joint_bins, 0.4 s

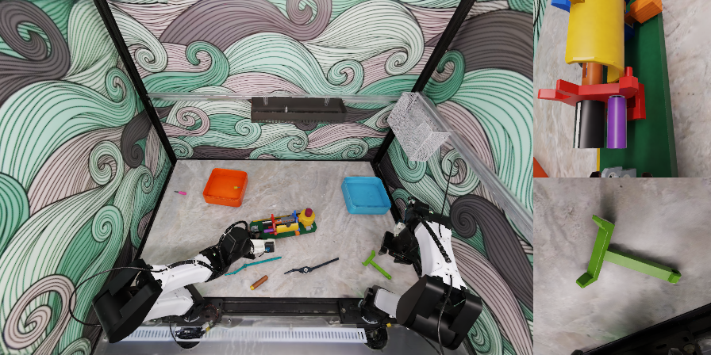R joints -26 70 56 -79 -1 4, 152 -377 126, -2 3 -100, -50 -87 -2, 50. L joints -43 69 18 18 -3 54, 242 80 86, 64 -56 -53, -70 -14 -70, 25. Camera -135 54 887, 65 0 -76, 1 -100 1

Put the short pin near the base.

121 129 127 129 128 122 135 128 128 128 128 128 128 65
